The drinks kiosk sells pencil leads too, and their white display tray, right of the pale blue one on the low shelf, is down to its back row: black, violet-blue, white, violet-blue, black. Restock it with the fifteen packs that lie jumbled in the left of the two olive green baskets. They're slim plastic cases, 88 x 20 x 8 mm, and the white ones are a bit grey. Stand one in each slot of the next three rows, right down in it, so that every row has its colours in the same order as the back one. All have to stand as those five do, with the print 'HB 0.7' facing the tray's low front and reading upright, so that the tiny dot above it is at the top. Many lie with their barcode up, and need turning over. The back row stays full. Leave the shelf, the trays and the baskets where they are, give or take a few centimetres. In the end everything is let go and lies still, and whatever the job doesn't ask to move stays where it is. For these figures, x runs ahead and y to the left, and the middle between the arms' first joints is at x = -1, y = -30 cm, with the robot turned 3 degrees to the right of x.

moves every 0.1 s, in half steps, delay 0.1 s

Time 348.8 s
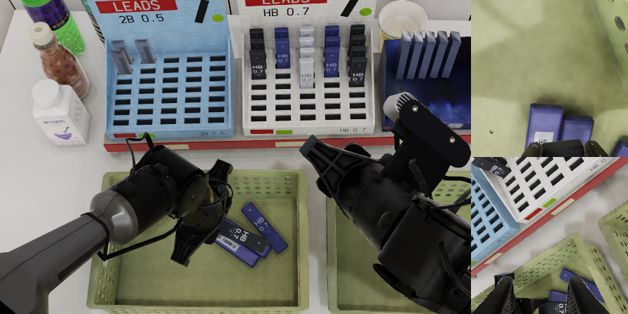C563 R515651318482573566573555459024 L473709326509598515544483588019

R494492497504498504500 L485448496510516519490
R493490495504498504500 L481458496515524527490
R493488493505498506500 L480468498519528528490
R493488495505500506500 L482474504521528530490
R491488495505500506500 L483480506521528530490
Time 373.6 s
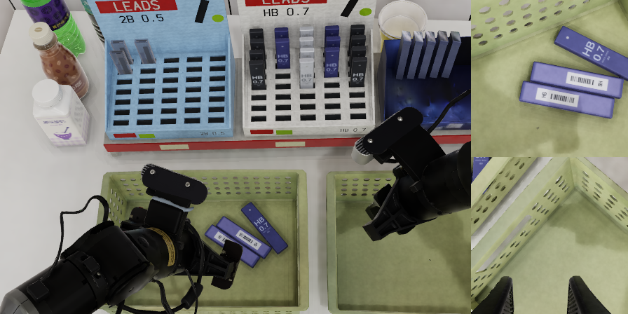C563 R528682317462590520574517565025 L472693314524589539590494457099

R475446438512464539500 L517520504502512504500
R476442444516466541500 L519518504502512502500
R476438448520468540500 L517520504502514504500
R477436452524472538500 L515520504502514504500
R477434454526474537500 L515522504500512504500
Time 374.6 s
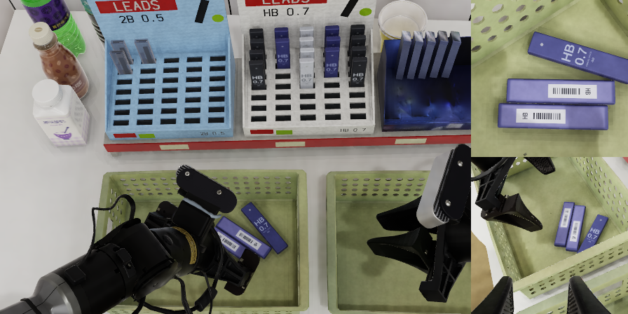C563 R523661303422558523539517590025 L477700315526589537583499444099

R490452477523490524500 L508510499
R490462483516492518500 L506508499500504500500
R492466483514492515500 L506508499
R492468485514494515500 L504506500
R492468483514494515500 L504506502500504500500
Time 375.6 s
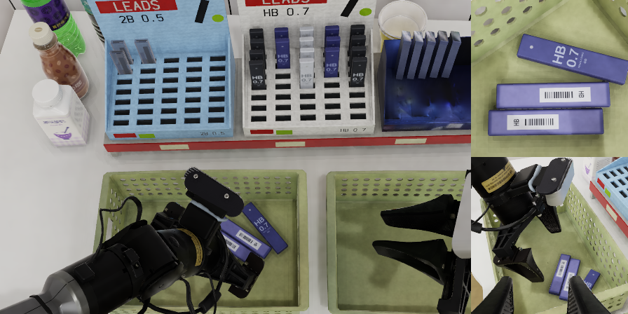C563 R523652300413539530534503594025 L479702315527589536580500440099

R493484489503496508500
R493486489501496506500
R493486489501496506500
R493486489501496506500
R495488490501496506500
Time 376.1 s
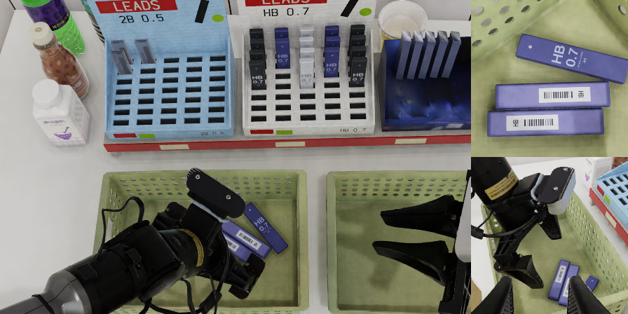C563 R523651299412538530533502594025 L479702315526589536580501440099

R495492494
R498496496
hold
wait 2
L512518521496500498500
L524532538492500499500
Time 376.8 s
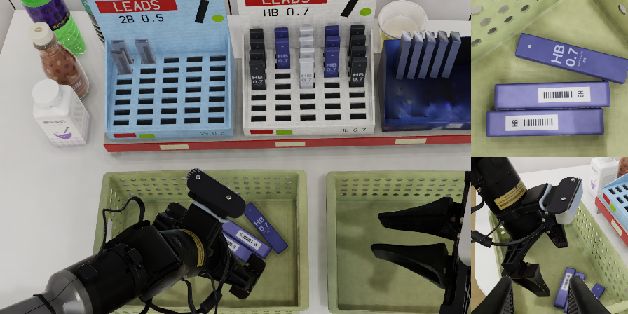C563 R522650298411536529532503595025 L479703315526590536580501440099

L531534547492502497500
L524516538
L517514530
L513516527
L513520527
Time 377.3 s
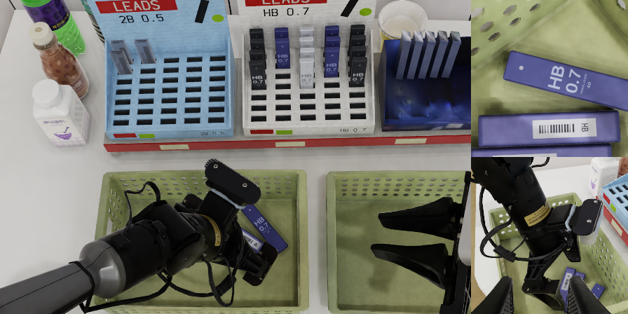C563 R522650298411536529532503595025 L483711321526592530579497439099

L510510521
L508508517
L505506514
L503508512500498496500
L503506510
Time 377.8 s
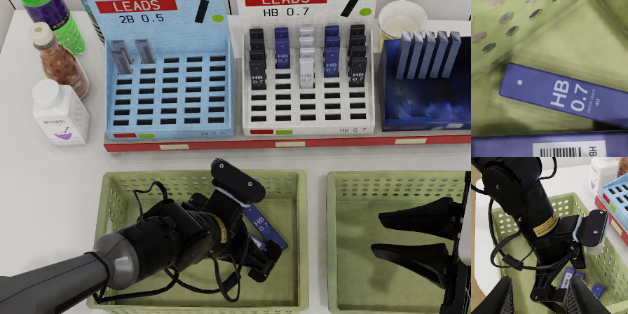C563 R522650298411536529532503595025 L484715323527591531579497439099

L501508506
L501510506
L498510504
L496510504
L496508502
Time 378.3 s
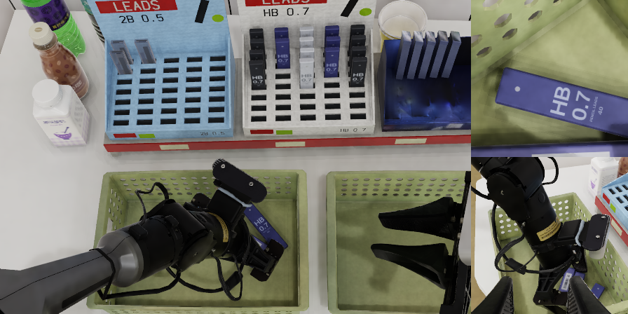C563 R522650298411536529532503595025 L485717323528591530579496439099

L496504502
hold
L496498502
L496498502
L498498502
hold
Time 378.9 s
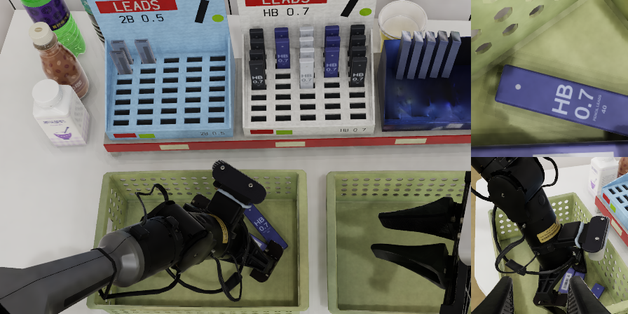C563 R522650298411536529532503595025 L484718324528591530579496439099

hold
hold
R496500502502498500500 L498500502500500500480
R492500503504496500500 L500500502500500500480
R488500503506494497500 L500498500500500500490
R485500506506492497500 L500498500500500500492
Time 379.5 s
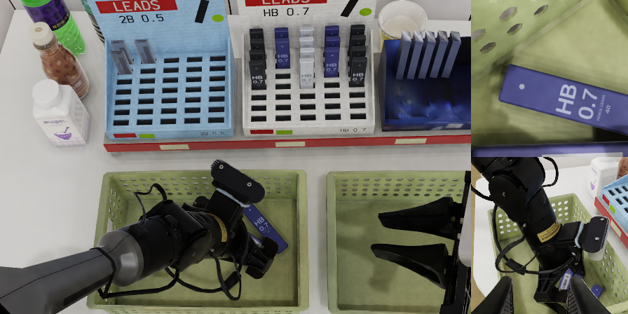C563 R522649298411535529531501595025 L484718324528591530580496440087

R483500510506492499500 L500484500500500500492
R483500512506492499500 L500468500500500500492
R483500512506494499500 L502440500
R485500512506494497500 L502418502
R487500511506496497500 L502422502
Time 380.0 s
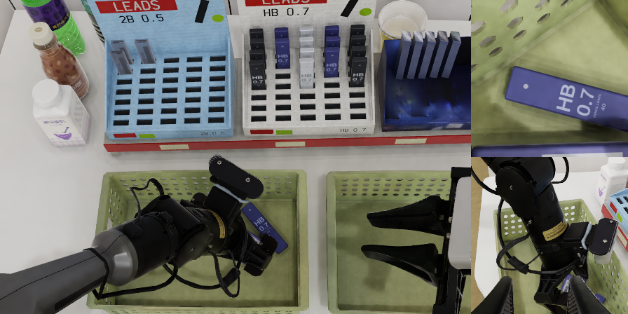C563 R519649298410535525525497597025 L484713324528591530580496440087

R487500513506496499500 L502426484491494489490
R485502514506496499500 L504430463482488478490
R484502516506494499500 L511432453476484466490
R482500516506494497500 L517438450476484462490
R482500516506494497500 L521440452476486460490
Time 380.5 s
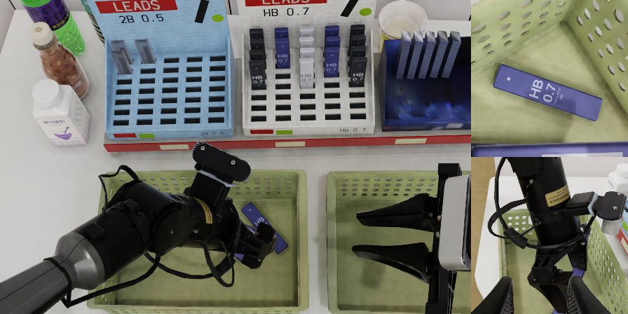C563 R517649299409535522520493598025 L485698319537589525582480447087

R481500514508496499500 L521444450475486458490
R481504514508496497500 L523442449475488458490
R482504516508496497500 L523440453477488456490
R482502516506496499500 L524436457481490456490
R482502516506494499500 L524432461483490456490
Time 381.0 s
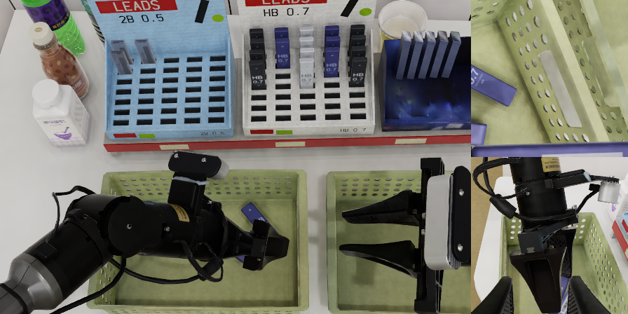C563 R513649299408534518515488598025 L490686311561578518577449461087

R481502514506494499500 L522426463485492453490
R479502514508494499500 L521422468487492453490
R479504512508496499500 L519418470489492453490
R479504514508496499500 L517414474491492451490
R481502514506496499500 L512416477493494454490
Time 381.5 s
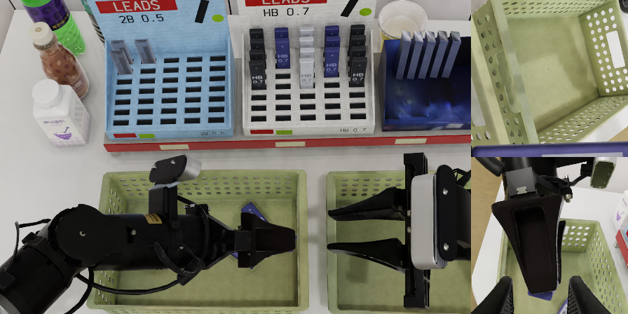C563 R510650299407534514509484598025 L494671306581556519559424473087

R483502514506496499500 L508424481496496460490
R485502514 L504436481496498466490
R487504511 L503458486498500478490
R489502511502500500500 L503466488498500482490
R489502511 L501470488498500484490
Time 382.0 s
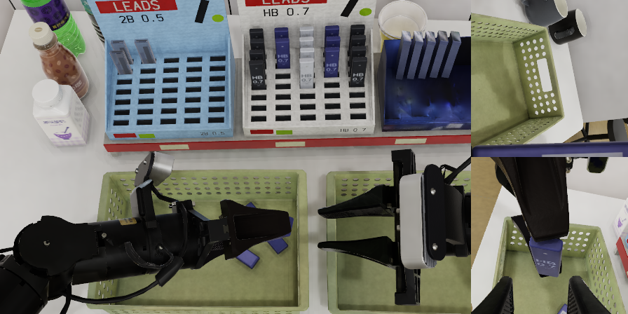C563 R508650300407534513507481598025 L495658305591536523541411478087

R491502511502500500500 L501470488500500484490
R491502513 L501472488501502486490
R491502513 L501474488501502488490
R491502511502500498500 L499476488501502488490
R491502511 L499478488501502488490
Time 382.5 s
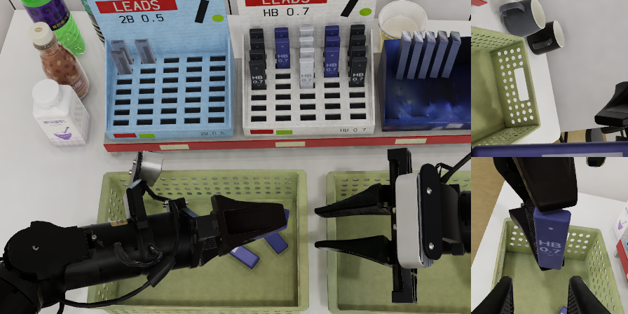C563 R507650300407533512506480598025 L495653304593528525533408480087

R491504511 L501478488501502490490
R493506511 L501484488499504492490
R495506511 L503488488500504496490
R495506511 L503492490
R495506511 L503494490
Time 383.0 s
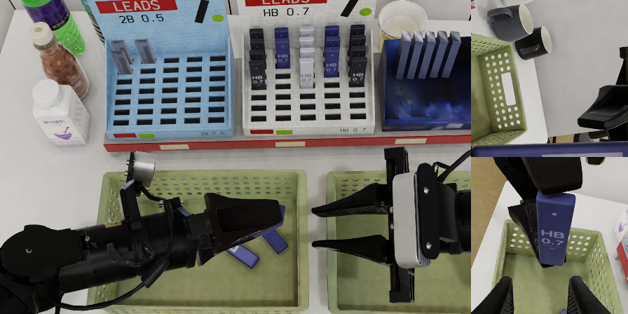C563 R507650300406533512505479598025 L495651304594524526529406480087

R497504508 L501494490
R499502506 L501494490
L501494492
L501496494
L502498496
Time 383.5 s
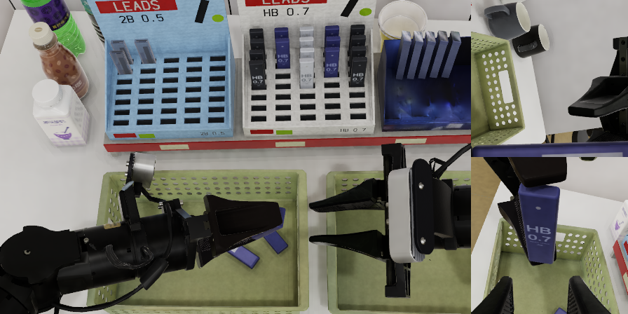C563 R506650302407534513506479598025 L495650303594523525528406480087

hold
hold
hold
R481498496495510511510
R467494493492520519510
R472494497492522517505
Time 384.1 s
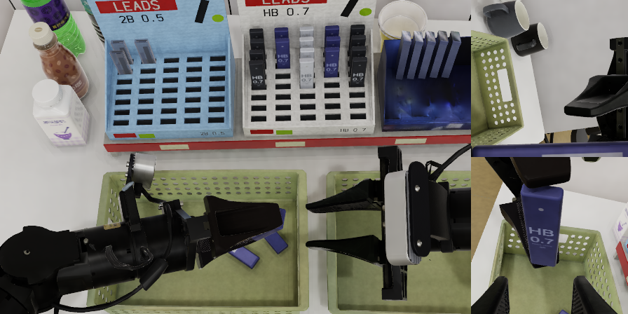C563 R504651301406533513507481598031 L495650303594523525528406480087

R476486501496520515500
R478484498497514510500
R479486496497510508500
R486488497497508506500
R490488497498506504500
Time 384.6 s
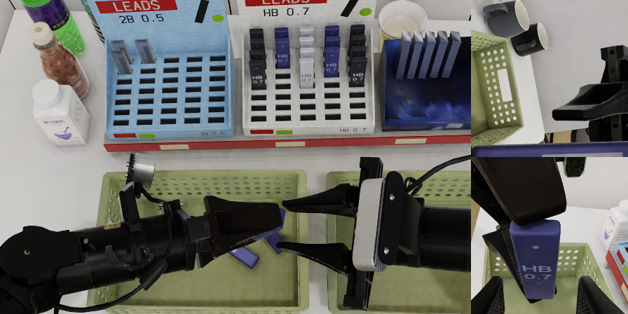C563 R498650302406527523519485597034 L495650303594523525528406480087

R490488497
R488486499
R488484501
R488484501
R492492501
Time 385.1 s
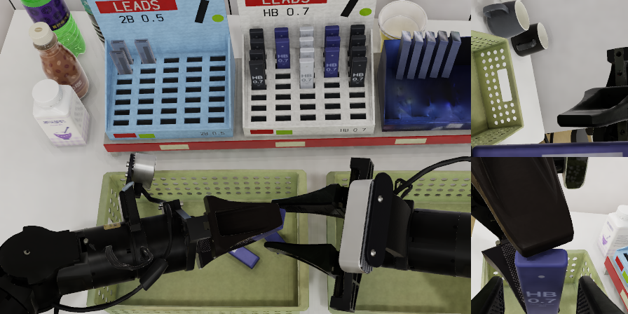C563 R496648301407526524521484597034 L495650303594523525528406480087

R496496502
hold
hold
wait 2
R500498500498500502478
R500498500498500502478
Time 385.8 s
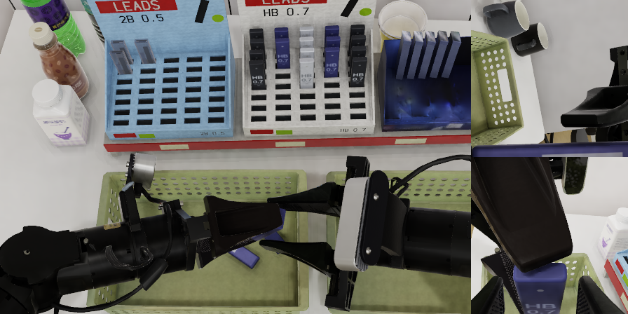C563 R495648301407526524521485597029 L495650303594523525528406480087

R500498500498500502488
R500500500498500502493
R500500500498500500493
R500500500500500500493
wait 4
L500500500500500500514
L500500500500500500513
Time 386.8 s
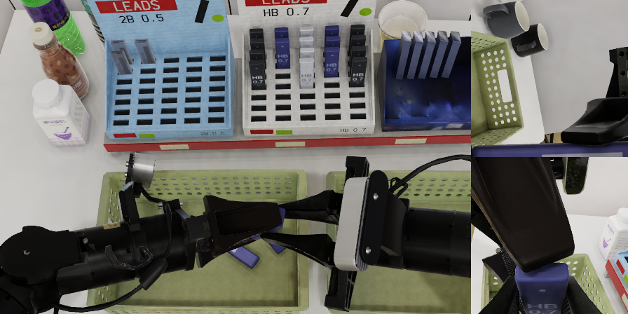C563 R495648301406526524521486597019 L495650303594523525528406480088

L500500500500500500509
hold
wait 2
L490496501
L480492502
R506522497491504489490 L466492498
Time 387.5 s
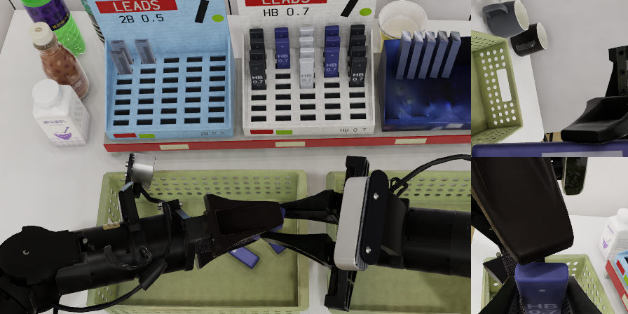C563 R495648301406525524521486597019 L494650303594523525528406480098

R510546495480508478490 L457494494498504504500
R516560500473514471490 L466512481495508513500
R520562502474518467490 L477530472490512519500
R527556511479526468490 L485542469488510523500
R532552519481530470490 L487544471487510526500
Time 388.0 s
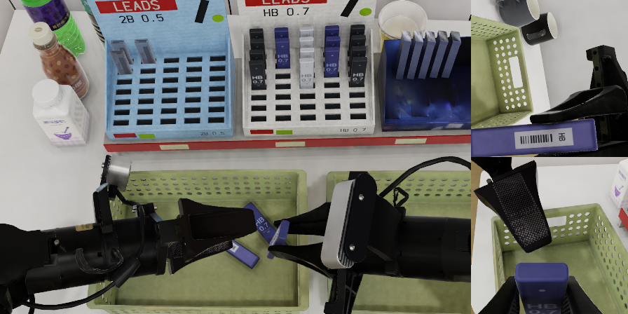C563 R497658301414544524526497597019 L488651301594529520533407482098

R537538528487536473490 L487546475487508528500
R538528534492540477490 L487546475487506528500
R536510540498542482490 L487546475489506527500
R535496547503544488490 L488546477489506529500
R531478549510544497490 L486546479491504529500
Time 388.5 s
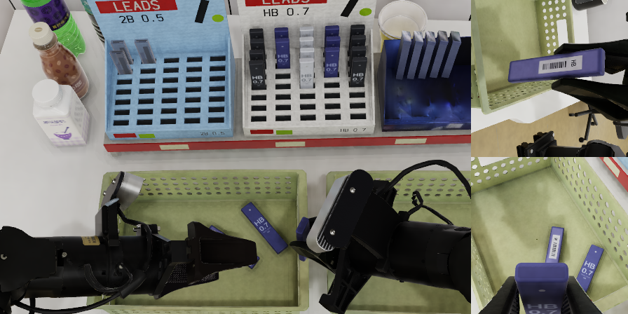C563 R504668306432563537548501588019 L485660295587547513548413488098

R527466549514542503490 L482546482491504529500
R517450548519538510490 L480544486493502529500
R511440545522534514490 L479542488495502531500
R502436540520532518490 L477542490497500530500
R498438536518528520490 L473542495497498532500
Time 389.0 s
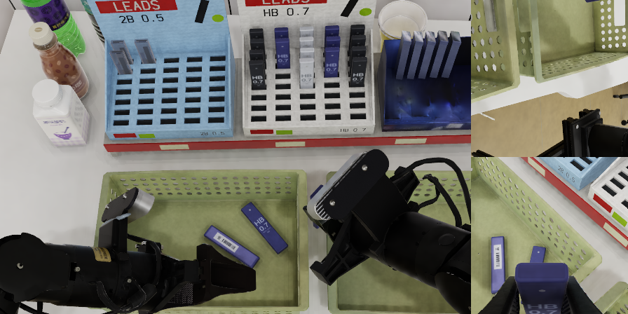C563 R508664314445561557571497571019 L482669291576564507564424491098

R494450535512530519490 L472540499499496532500
R492466535506530515490 L470536503501496532500
R496490539497536510490 L469534507503494530500
R506512542490540503490 L469530511505494530500
R517526542490544497490 L468528517507492529500
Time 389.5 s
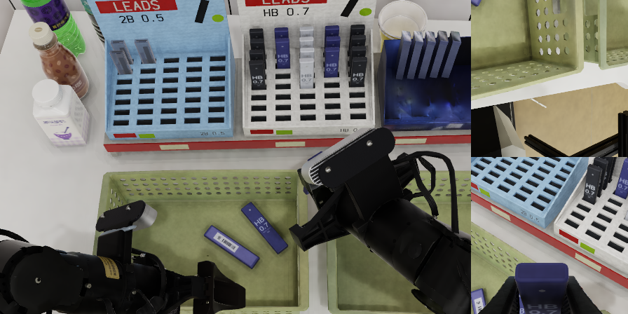C563 R507659322455554571585503552019 L476676289561579507579440492098

R523530542489546495490 L468524521511492529500
R527528541493546495490 L469520525513490529500
R530524541495546494490 L471516529515490527500
R533522545499548494490 L472512535517490524500
R533520549504548496490 L474508539520490522500
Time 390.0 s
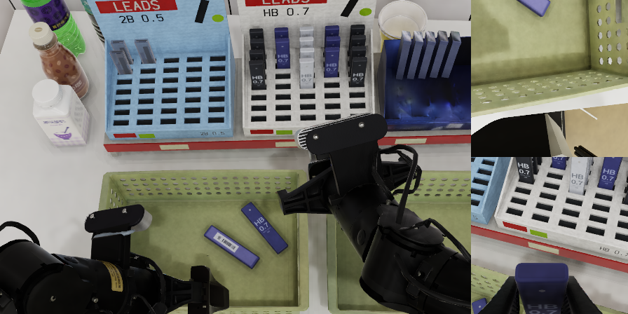C563 R512666330481561577597502522019 L469681292543589514590458492098

R528526559506540497490 L478502539520490520500
R521532568508532497490 L482498540520490518500
R517530565508524497490 L486496536519492512500
R517532567508516497490 L489494533519492510500
R515530563506508499490 L493494531517494508500
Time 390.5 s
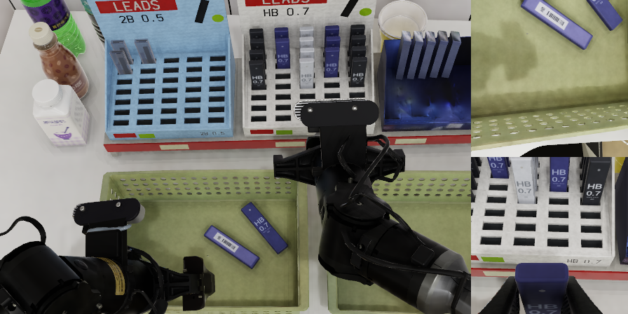C563 R515674341500561579600501499019 L465681297530592526595471493098

R510526559 L495492529517494506500
R503520550 L497490528515494506500
R500510536 L501492524512496503500
R499502532 L500492522512496503500
R499498530 L500492522512498503500
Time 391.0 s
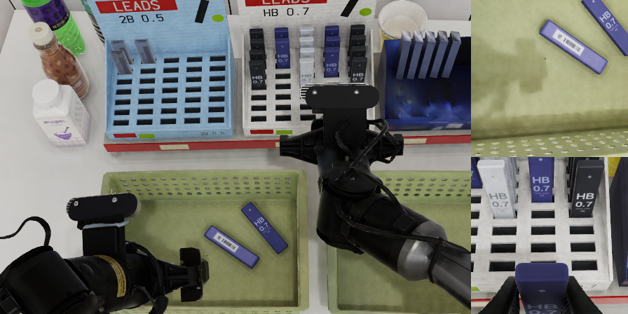C563 R517681350504561579600500495019 L463680300524591534597476495098

R501496530 L502492522512498503500
R501496526 L502492522510498503500
R501496524 L504490520510498501500
R501496524 L504492520510498501500
R501496524 L504492520510498501500
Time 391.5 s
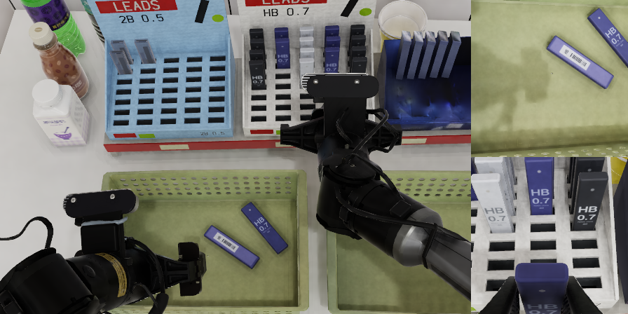C563 R517683355504560580600501494019 L462679302522590539598479495098

R500496520 L504494518510498501500
R499494514 L506494515508500501500
R499492510 L505496512
R499490508 L507498511
R499490506 L507498509
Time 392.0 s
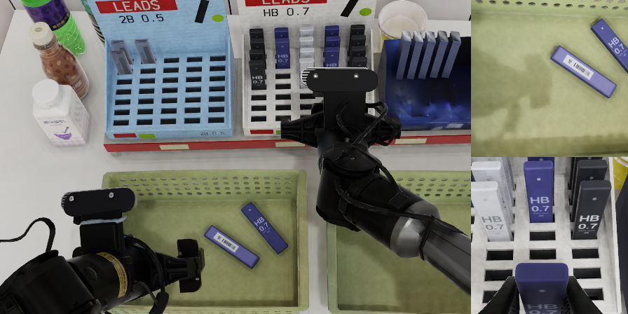C563 R517683357504560580600501495019 L461678303520589542598480495098

R499492506 L507498509
R498492504 L505498508
R498494504 L503498506
R500494504 L502498504
R500494504
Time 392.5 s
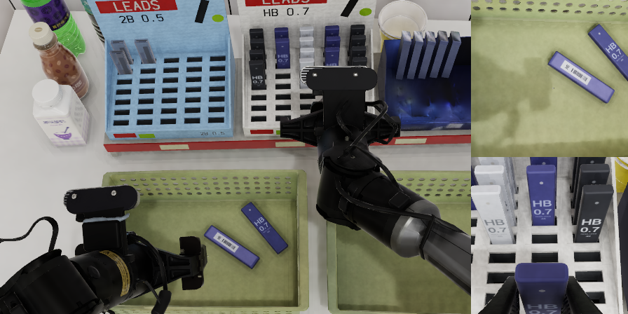C563 R517683357503560580600501496019 L462678304520588543598480495098

hold
hold
hold
hold
R501502526 L500500500510540521460
R500502554500498498490 L500500500521582542460
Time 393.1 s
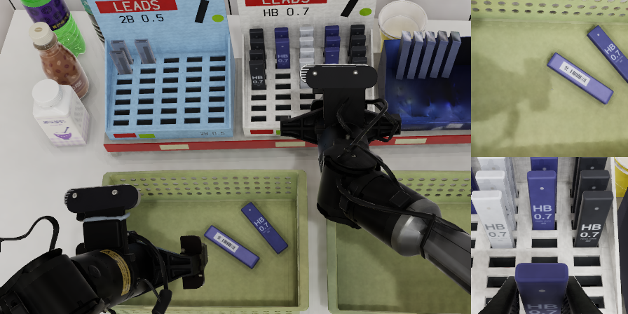C563 R517682358503559581600501496019 L462678305521588543598481493091

R501504568 L500500500528614557460
R503508564 L500500500531624563466
R501508550 L500502498531626565479
R498506542 L500502496531626565492
R497508530 L500502498531626563500
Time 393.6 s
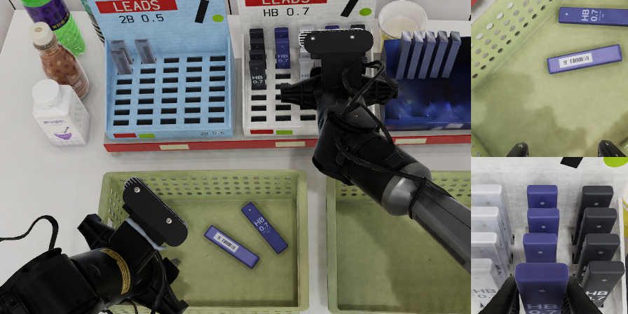C563 R518682371503558581600499497019 L463678305520588543563522426032

R498510522 L500502498529626563500
R499512512 L500502496529626563500
R499510506 L501502494529626563500
R498510502 L511520505505590546500
R496510500 L522538514481554530500
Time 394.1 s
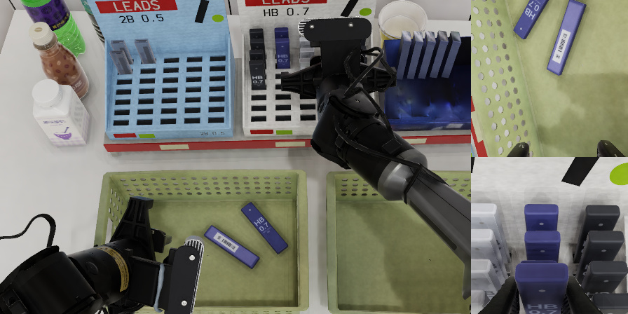C563 R518683375503559581600498497019 L462678305520588543470548417032

R496510500 L528552521464528518500
R496512498 L530560521455520511500
R498512498 L527564525450518503500
R498514498 L527564527449518497500
R500516498 L525560530455518491500
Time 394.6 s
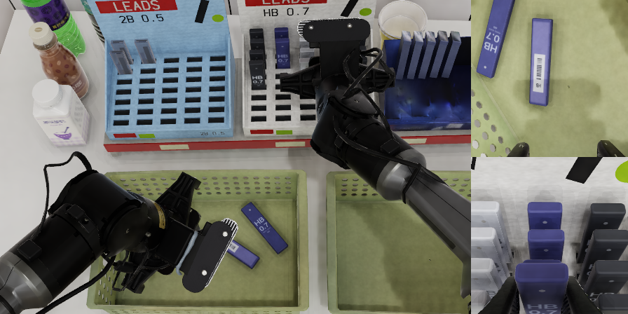C563 R518684376503559581600499498019 L468689313517597517449524418032

R500516498 L521550524463516488500
R500516498 L516540518468512487500
R500514498 L511528509475508489500
R502514498 L509522505481506488500
R502514498 L506516503483506490500
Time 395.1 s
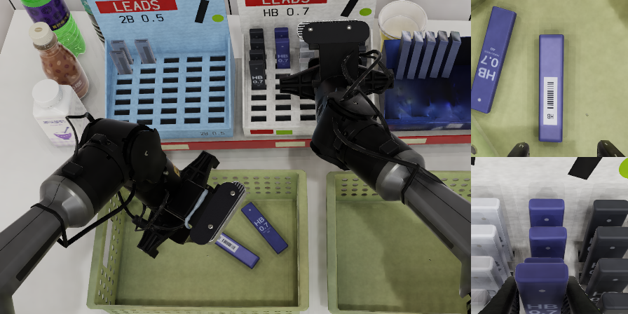C563 R517685376502559581600499498019 L472699320524597496444511418032

R502514496 L506514503485506490500
R500514496 L506512499487504491500
R500514496 L506510497487504491500
R500514496 L506508497487504491500
R500514496 L504508498487504491500
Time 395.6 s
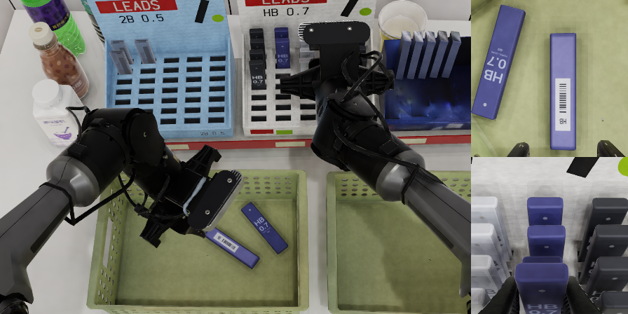C563 R518685376502558581600499497019 L473702324529595490442509419032

R500514496 L504506496489502493500
R500514496 L503502492491502495500
R500514496 L503498488492502497500
R500514496 L503496486492502497500
R500512496 L503496486492500497500
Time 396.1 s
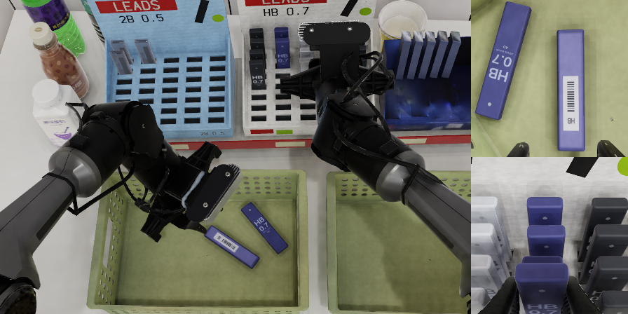C563 R518685376502558581600499497019 L473704325531594488442509419032

R500512498 L503496486494500497500
R500510498 L503496486494500497500
R500510498 L503498488494502497500
R500510498 L501498490
R500508498 L499500494
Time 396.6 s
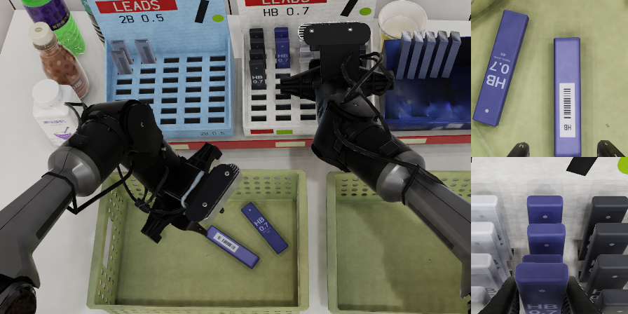C563 R517685376502558581600500497019 L473703324532594485442508419032

R502508498
R500508498
R500504500
R498484504
R500472504504500504490
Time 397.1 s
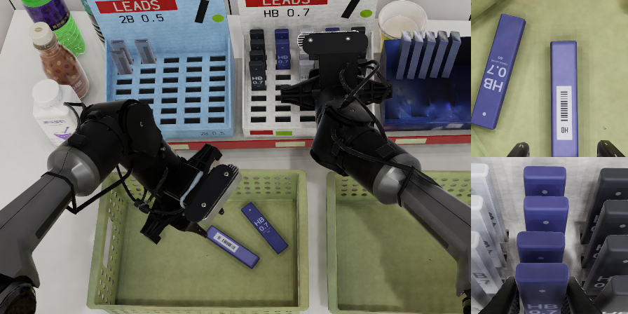C563 R518691375503561579600498497019 L473703324533593485441507419032

R500472504504500504490
R500474504
R500476504
R500480504
R500488502
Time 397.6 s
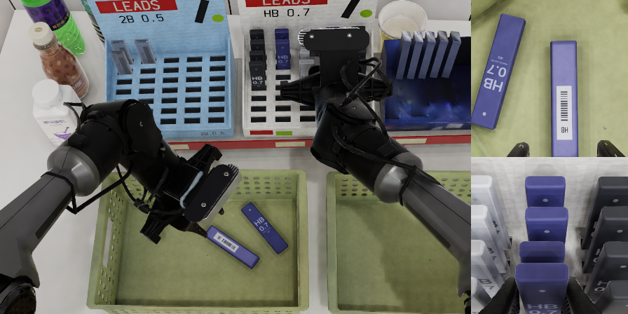C563 R517689375502560580600500497019 L473703324533593485441507419032

R502494502
R502496500
hold
hold
hold
